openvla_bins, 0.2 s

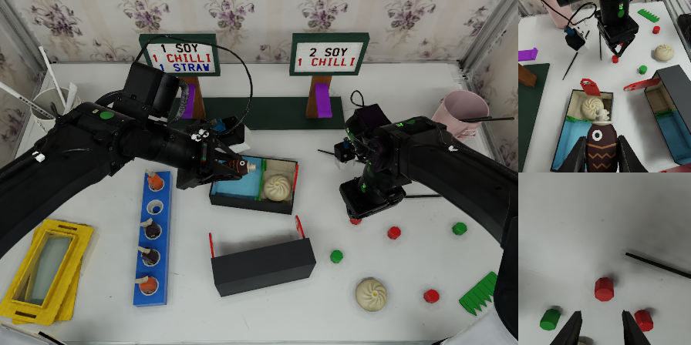R 203 75 714, 0 49 87, 92 -33 18, 35. L -42 -10 611, 78 25 57, 0 92 -40, 27. Camera 717, 0 -49 -87

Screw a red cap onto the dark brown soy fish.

130 133 136 128 128 124 111 128 128 128 128 128 128 64
